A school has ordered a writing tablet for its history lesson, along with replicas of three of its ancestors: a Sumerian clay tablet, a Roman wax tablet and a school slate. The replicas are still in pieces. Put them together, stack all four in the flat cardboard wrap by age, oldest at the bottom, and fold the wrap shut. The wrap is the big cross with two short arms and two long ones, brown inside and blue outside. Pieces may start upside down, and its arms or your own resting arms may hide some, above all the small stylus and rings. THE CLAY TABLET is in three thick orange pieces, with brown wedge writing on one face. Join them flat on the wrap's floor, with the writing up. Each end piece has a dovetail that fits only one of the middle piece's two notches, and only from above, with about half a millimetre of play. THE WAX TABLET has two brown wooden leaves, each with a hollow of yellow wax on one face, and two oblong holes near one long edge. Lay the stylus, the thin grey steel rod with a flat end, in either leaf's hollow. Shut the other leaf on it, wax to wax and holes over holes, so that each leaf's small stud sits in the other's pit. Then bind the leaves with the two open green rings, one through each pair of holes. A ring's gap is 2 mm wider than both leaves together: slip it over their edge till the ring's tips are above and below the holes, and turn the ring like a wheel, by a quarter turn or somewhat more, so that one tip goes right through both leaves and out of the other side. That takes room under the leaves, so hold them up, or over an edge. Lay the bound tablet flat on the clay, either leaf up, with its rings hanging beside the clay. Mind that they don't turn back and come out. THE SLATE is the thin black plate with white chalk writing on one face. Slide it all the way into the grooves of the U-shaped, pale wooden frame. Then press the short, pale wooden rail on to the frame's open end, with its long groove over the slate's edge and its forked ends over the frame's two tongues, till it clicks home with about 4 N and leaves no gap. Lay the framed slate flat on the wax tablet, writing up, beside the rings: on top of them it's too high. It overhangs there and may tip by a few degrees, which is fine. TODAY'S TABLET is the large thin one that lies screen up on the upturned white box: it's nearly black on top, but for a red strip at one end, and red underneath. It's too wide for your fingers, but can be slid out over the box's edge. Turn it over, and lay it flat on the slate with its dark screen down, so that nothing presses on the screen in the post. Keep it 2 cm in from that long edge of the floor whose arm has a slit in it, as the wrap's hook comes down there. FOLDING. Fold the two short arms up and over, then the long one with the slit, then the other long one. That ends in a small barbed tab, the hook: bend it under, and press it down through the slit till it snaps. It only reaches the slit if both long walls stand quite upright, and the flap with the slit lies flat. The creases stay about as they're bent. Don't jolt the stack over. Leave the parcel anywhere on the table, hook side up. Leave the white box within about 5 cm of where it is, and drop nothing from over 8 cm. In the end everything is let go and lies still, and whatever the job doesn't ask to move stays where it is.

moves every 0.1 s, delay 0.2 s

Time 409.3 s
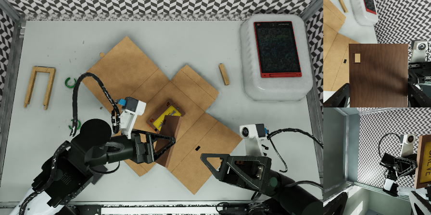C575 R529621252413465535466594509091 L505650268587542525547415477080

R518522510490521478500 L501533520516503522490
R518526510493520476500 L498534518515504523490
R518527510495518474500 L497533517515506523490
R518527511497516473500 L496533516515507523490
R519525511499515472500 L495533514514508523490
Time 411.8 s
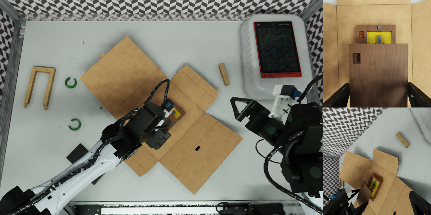C575 R558663294462562569574565482091 L499697284533589532572498431080

R508498518504500496500 L497509495499501503490
R507497515504500496500 L497508495499501503490
R506495513504500497500 L497509495499501503490
R505495512504500497500 L497509495499501503490
R505495512503500497500 L496509496499501503490
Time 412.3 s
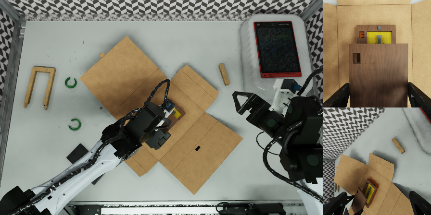C575 R561666299465563570576563481091 L499697284533589532572499431080

R505497512503500497500 L497508496499501503490
R506496511503500498500 L497508496499501502490
R504493510503500498500 L497508496499501502490
R502492508503500498500 L497509496499501502490
R501491506503499499500 L496509495498501503490
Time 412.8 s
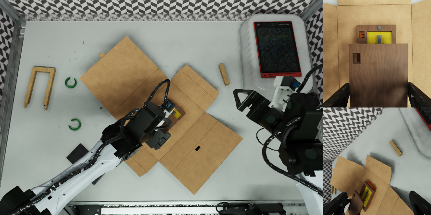C575 R563668301467563570576561480091 L499697284533589533572499431080

R500489506504499499500 L496509495498501503490
R500489505504499499500 L496508495498501503490
R500489505504499499500 L496508495498501503490
R500490505503499499500 L496509495498501503490
R500490505503499499500 L496508495498501503490
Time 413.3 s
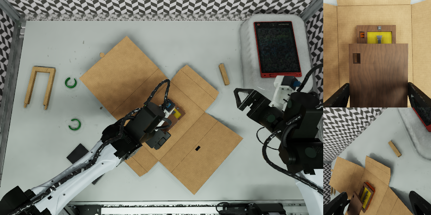C575 R563669301468564570577561480091 L499697284533589533572499431080

R500490505503499499500 L496509495498501503490
R500490505503499499500 L496509495498501503490
R500490505503499499500 L496508495498501503490
R500491504 L496508495498501503490
R500495502 L496508495498501503490
L496508495498501503490
L496509495498501503490
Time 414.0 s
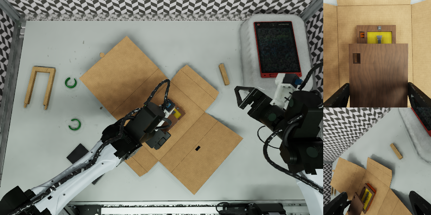C575 R563666303467562571577561482091 L499697284533589533572499431080

L497508495498501503490
L497508495
L497507496
L504507506
L510507515499499502490
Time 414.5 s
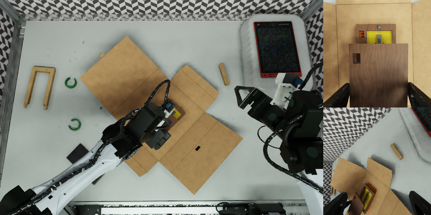C575 R563666303467562571577561482091 L499698284532589532572499430080

L511504515
L513499518
L512496517
L513497518
L510499514
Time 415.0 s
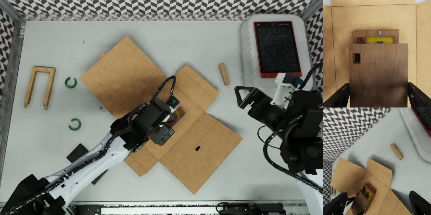C575 R563666303467562571577561482091 L503700289531590531572499430080

L505503508
L502505505
L501507504
L501508505
L502509505
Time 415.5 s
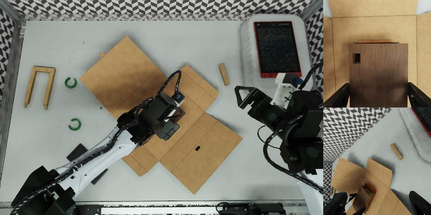C575 R563666303467562571577561482091 L506702291531590531572499430080

L502506505
L501505504
L500505503
L500505502
L499505502
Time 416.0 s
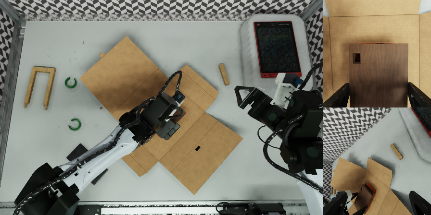C575 R563666303468562571577561482091 L506703292531590531572499430080

L498506501
L498506501
L498506501
L498506501
L498506501
L498505501
L498505501
L498503500
L499501501
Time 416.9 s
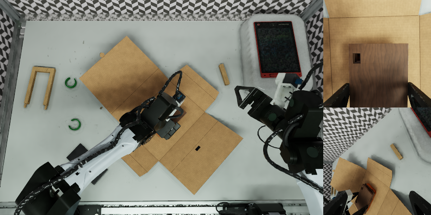C575 R563666303468562571577561482091 L506704292531590531572499430080

L498501501
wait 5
L499503501
L500505500
L500507500
L500508500
L501505500
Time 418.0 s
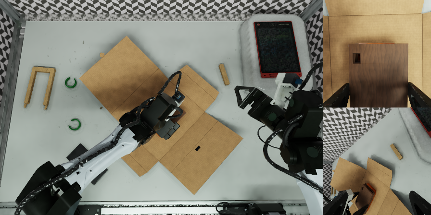C575 R563666303468562571577561482091 L506705292531590531572500431080

L501503500
hold
hold
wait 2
L500501500500499500514
L500501500500500500513
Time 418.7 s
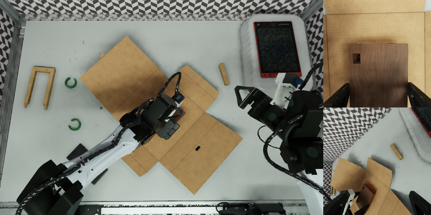C575 R563666303468562571577561482091 L506706293531590531572500431080

L500501499500500500510
hold
hold
hold
hold
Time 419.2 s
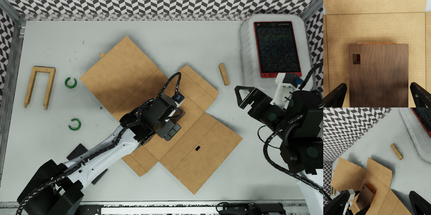C575 R563666303468562571577561482091 L506707293531590532572500431091

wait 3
L496489495
L492478491
L479462487502498500500
L469446485505497499500
L461447487508495499500
L457457493509493499500
L455473495509493501500
L453482495508493502493
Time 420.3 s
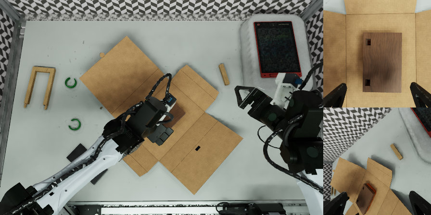C575 R563666303468562571577561482091 L496692288531587539575503434091

L454482496509493502493
L456479498511493501500
L456479500511492501500
L456481500511492501500
L457482501511492501500
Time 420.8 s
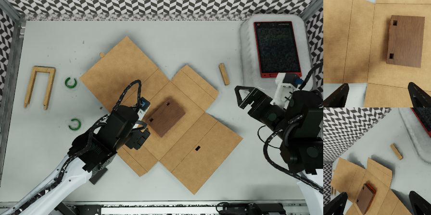C575 R563666303468562571577561482091 L477688285524584548581511442085

L457484500511492501491
L457484500511492501491
L456485500510492502495
L456485500509492503494
L456486500508493503494
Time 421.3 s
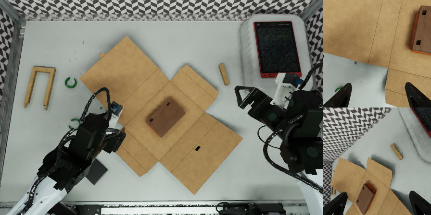C575 R563666303468562571577561482091 L459685283515580559587518454076

L456489499506493504500
L456490498504493504492
L458490497501494504492
L459490497500494504500
L461489501498495502490
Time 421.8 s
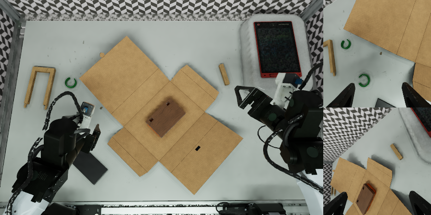C575 R563666303468562571577561482091 L440681283502576565592525469063

L463485506497496500491
L465481511497497498495
L470482521497499496491
L475487526496501493491
L478490530496501492495
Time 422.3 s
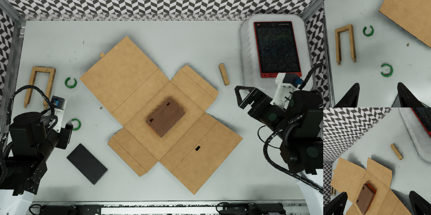C575 R563666303468562571577561482091 L421679285492580560595525479050

L484496533498502491493
L488499536499502490493
L490503538500502490500
L493505541502502490494
L496508542504502491494
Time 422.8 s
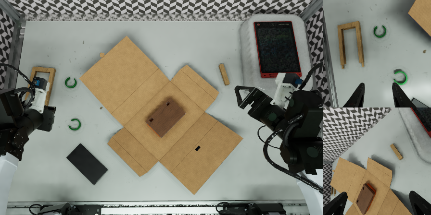C575 R563666303468562571577561482091 L411684297498586551597513481039

L498509543504502491500
L501511542505501492500
L503510539506501493500
L505507534506500494500
L506503531506500494500
